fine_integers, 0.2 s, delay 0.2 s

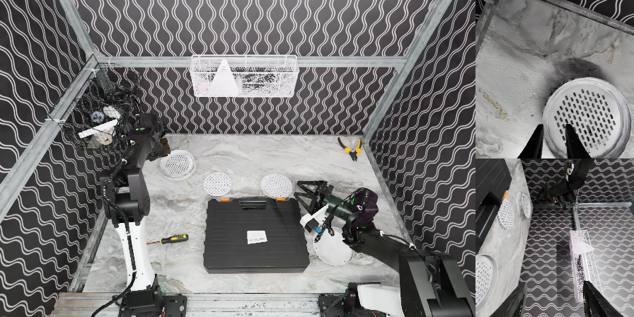R 300 -151 208, 50 86 -1, 2 0 100, 61. L 542 371 103, 46 9 -88, 33 -94 7, 26. Camera -123 48 879, 64 0 -77, 0 -100 0
29993,-15137,20814,5351,19352,19270,6070,54185,37114,10324,-29907,-5311,-7577,2624

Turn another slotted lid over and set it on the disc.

29994,-15137,20815,5348,19351,19271,6126,52723,38240,9689,-29479,-5125,-6519,2630
